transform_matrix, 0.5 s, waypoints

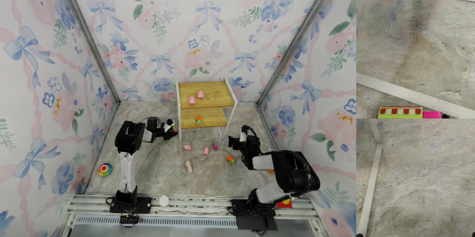R 377 -298 62, 89 4 -45, 3 -100 -3, 93. L 454 100 17, 38 -85 -37, -91 -41 -1, 47. Camera -127 61 869, 63 2 -78, 2 -100 -1
right matrix: 0.453 0.028 0.891 0.377 -0.011 -0.999 0.037 -0.298 0.891 -0.027 -0.452 0.062; gripper: 0.093
left matrix: 0.144 -0.912 0.383 0.454 -0.344 -0.409 -0.845 0.100 0.928 -0.010 -0.373 0.017; gripper: 0.047

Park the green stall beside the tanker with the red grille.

right matrix: 0.452 0.028 0.892 0.377 -0.011 -0.999 0.038 -0.298 0.892 -0.027 -0.451 0.062
left matrix: 0.148 -0.913 0.380 0.438 -0.347 -0.407 -0.845 0.135 0.926 -0.007 -0.377 0.068; gripper: 0.043
